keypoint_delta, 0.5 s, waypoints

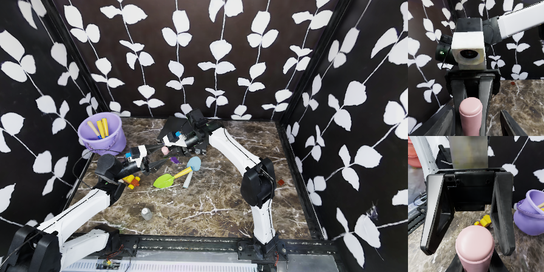R -143 602 411, -88 33 -34, -42 -22 88, 22. L -148 577 395, 91 -13 40, 42 25 -87, 56. Camera 875, 1 77 64, 100 -2 0

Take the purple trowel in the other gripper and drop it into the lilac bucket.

R500500500491495519509505481 L500494504494496510507502484
